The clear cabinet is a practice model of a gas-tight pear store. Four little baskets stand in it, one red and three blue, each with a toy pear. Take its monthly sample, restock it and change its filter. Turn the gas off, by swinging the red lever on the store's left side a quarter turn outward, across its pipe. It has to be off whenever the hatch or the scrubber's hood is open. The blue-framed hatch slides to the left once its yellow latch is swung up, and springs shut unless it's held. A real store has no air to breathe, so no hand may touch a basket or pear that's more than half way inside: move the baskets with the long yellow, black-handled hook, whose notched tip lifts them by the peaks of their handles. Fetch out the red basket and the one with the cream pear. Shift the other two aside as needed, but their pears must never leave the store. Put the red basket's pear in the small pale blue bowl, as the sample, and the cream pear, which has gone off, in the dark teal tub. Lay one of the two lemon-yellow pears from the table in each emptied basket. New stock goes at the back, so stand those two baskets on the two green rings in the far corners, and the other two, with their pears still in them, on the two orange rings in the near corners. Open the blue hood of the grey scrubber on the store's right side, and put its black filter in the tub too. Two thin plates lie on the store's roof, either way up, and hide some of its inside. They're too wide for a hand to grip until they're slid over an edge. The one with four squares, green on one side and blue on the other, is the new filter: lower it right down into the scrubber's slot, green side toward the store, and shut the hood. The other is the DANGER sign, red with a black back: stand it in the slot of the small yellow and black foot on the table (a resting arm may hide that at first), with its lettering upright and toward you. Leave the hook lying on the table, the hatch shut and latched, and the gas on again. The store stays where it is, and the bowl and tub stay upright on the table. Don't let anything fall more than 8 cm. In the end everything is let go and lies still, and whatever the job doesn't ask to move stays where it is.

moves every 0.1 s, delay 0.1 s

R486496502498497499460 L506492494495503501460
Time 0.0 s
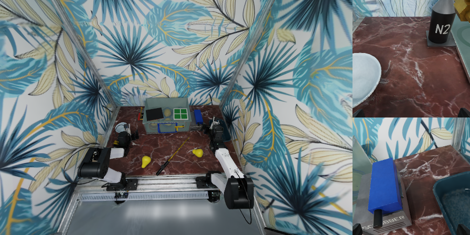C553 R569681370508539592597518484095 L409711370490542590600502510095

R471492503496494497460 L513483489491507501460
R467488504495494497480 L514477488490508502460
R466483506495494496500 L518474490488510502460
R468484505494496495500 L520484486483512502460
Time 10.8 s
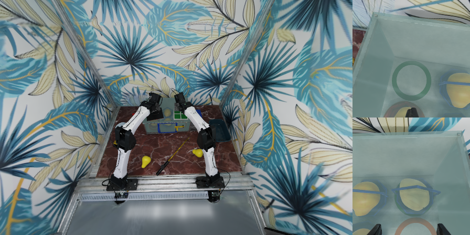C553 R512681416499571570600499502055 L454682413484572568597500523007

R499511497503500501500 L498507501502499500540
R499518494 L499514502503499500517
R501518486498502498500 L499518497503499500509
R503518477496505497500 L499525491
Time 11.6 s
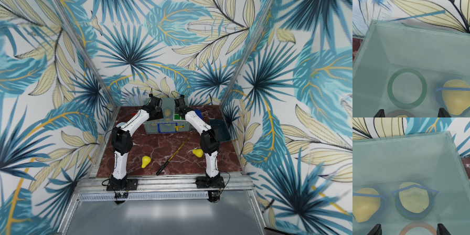C553 R514681412502563578600504494055 L456681412487563576598495521054

R515525453487514495500 L516527455489521502500
R516525453487513495500 L517527454489521502500
R513525458487509494500 L517527455489521503500
R510524464487506494500 L517527454489521503500
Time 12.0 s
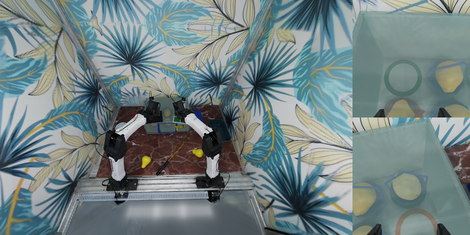C553 R516681404511563577598505482055 L458681404498563578600497505055

R507513473489503494500 L511526459489515503500
R504502479491501495500 L506526464488510503500
R504498481491500496500 L503516472488506503500
R504494482492500496500 L501507477488505503500
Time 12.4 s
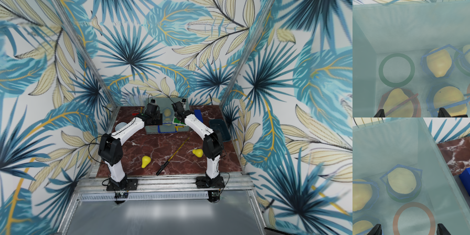C553 R517680400514565575598504478055 L461681397505563577600498495055

R503496488492500496500 L501501478489504502500
R502497493492499496500 L501497480490504502500
R501490500492498497500 L501498488490503503500
R502487504491497496500 L502499496490503503500
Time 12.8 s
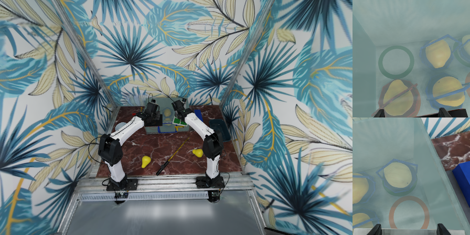C553 R518678398515568571598501478055 L461681394506569572600499492055

R501470492494495497500 L501482499492502503500
R503454477498495497500 L498469496494500503500
R501462465500494496500 L494465480499497502500
R501467460503494497500 L490470466503494500500
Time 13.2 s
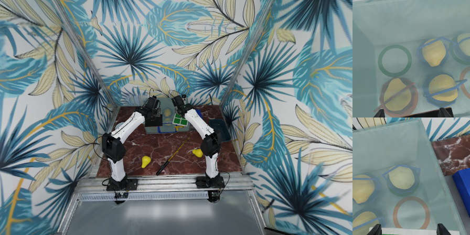C553 R517671398514571569598500481055 L463673395507573568600499491055

R498473458505494497500 L488479455505492500500
R499481469505495497500 L488477463507493499500
R499487476504496498500 L490477469508493499500
R499492479503497498500 L491484475506494499500
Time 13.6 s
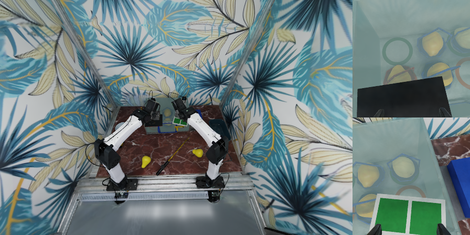C553 R516666387509570571599500486055 L462668383504572569600500494055

R499493478503497498500 L493493475504495500500
R499490479503497499500 L494494478504496500500
R500488482504498500500 L493492481504496500500
R501487486504499500500 L493490484504497499500
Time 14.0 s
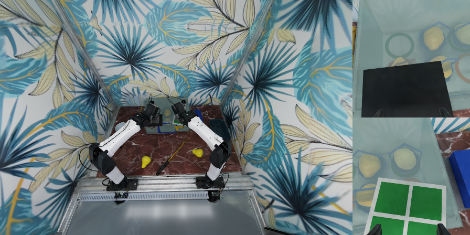C553 R515668381508570571599499490055 L462668376502572570600500497055

R501489487503499499500 L493490487504497499500
R500490489503499499500 L493492487504497500500
R501490490503499499500 L494492489504497500500
R502490489503500500500 L494492492503498500500
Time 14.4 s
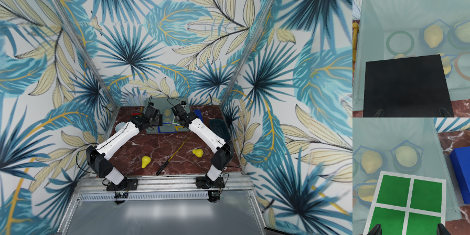C553 R515668378506570571600499492055 L462668372502571571600500497055

R502489488503500500500 L494491495503498500500
R502489489503500500500 L493492496503498500500
R502488492503500500500 L493492496503498500500
R502489495503500500500 L493492496503498500500
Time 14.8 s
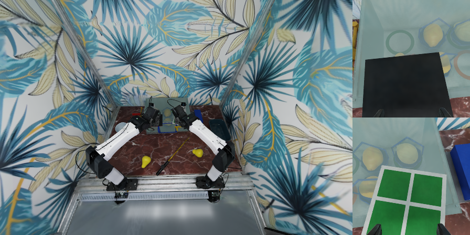C553 R515668376505570571600500493055 L462668372502571571600500498055

R502489496503500500500 L493492496503498500500
R502489496503500499500 L493492496503498500500
R502489496503501499500 L494493497503498500500
R502489496503500499500 L497495498
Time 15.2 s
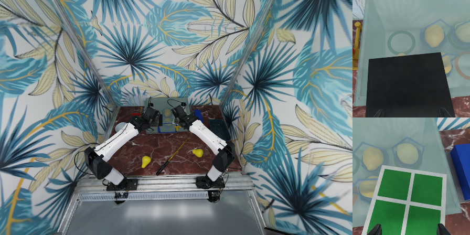C553 R515668376505570571600500493055 L461667371501570572600500499055

R502489496503500499500
R503489496
R503489496
R503489496
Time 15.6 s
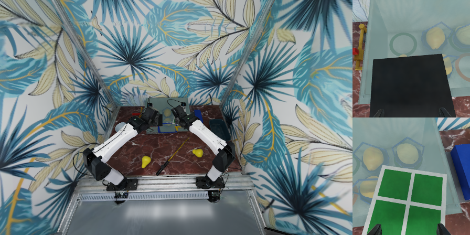C553 R515668376505570571600500493055 L460666370500569573600500500055

R503489496
R503489496
R502491496
R502493496
R502494497
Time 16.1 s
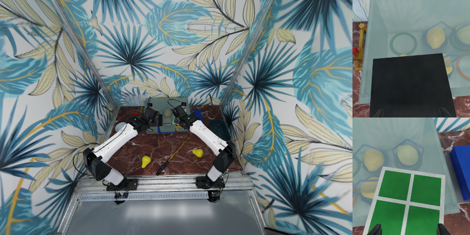C553 R515667375505569572600500493055 L460666370500569573600500500055

R502493497
R502493497
R502493497
R502493497
R502493497
R502493497
R502493497
R502493497
R502494498
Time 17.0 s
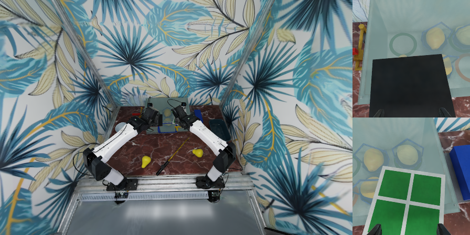C553 R515667375505569572600500493055 L460666370500569573600500500055

R502496498
hold
hold
hold
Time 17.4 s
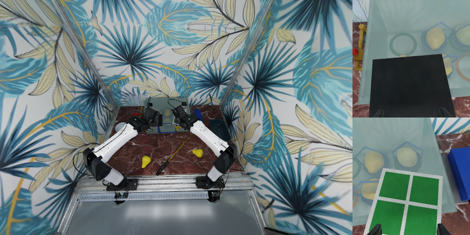C553 R515665375505568573600500492055 L460666370500569573600500500055

R508499492504498495480 L501501496503504506489
R516497484508496491480 L503502493507507512489
R523494477511494487490 L503501489510510517493
R524487478514493486500 L503494490513512519500
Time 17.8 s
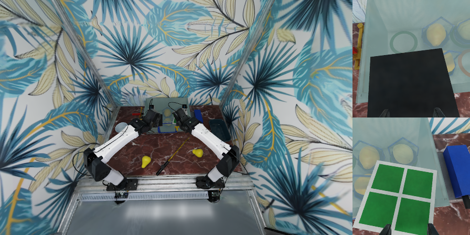C553 R519667370507566575600494495036 L461669368498568573600507496044

R524486482515493485500 L501488492516512520500
R523489483515493484500 L501487494516511520500
R523494487514493483500 L502488494516511521500
R522497490515493483500 L502488495516511521500
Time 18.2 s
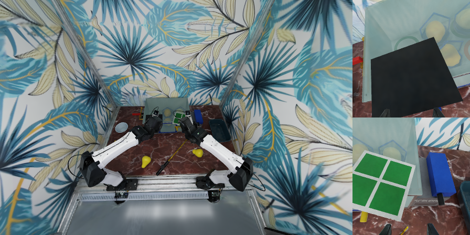C553 R528665361510554583598480501036 L463670364496559581595528484044

R521502496515493484500 L502489494516510522500
R520506501515493484500 L502489495516510522500
R519511509515492484500 L503489496515508523500
R519514516516492484500 L503490496515507523500
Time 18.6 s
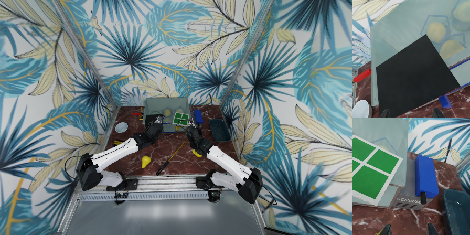C553 R536670357511542590593463506036 L464672360494548588583551478044

R517517522517491485500 L503490497514505522500
R511517525517489487500 L502491496513504522500
R503506523516490491500 L501489499511502516500
R501503524516489492500 L502490499511502516500
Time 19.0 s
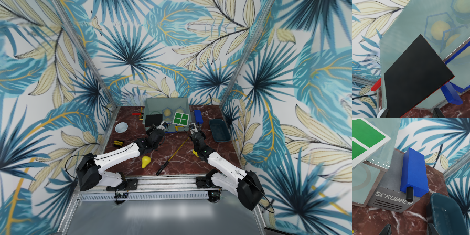C553 R546683360514531594584447505036 L466673358491537593567571478044

R502505525517488491500 L502492498510502517500
R504507522515490492500 L502495498509502515500
R502511519514489491500 L503496499508501515500
R500508519515487491500 L503498500507500515500
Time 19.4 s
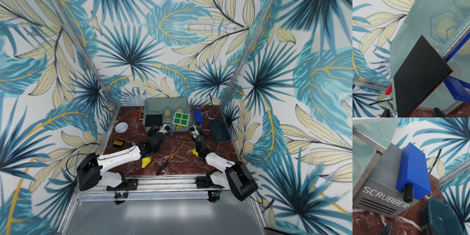C553 R550692365511523597577437506036 L466673357489527595553583483044

R504514519515487490500 L505500500507500517500
R500504514513489493500 L504502500505500513500
R493486510514490497500 L504504501505499516500
R489470508514492501500 L505505501506498519500
